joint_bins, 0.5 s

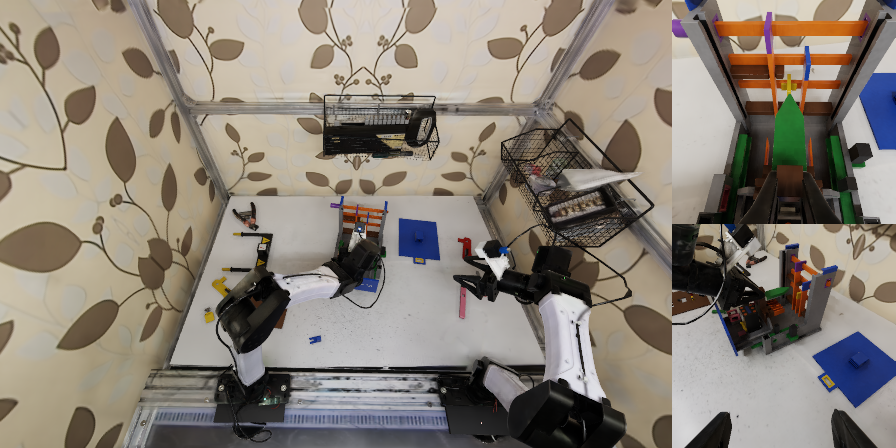R joints -26 59 52 -58 -62 -62, 246 -261 242, 57 70 -43, 78 -63 0, 64. L joints -49 103 62 5 -34 -21, 386 9 139, 86 -14 -50, -16 -99 0, 16. Camera -127 70 889, 63 1 -78, 1 -100 -1

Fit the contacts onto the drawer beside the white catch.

128 128 128 128 128 128 178 128 132 123 135 128 129 0
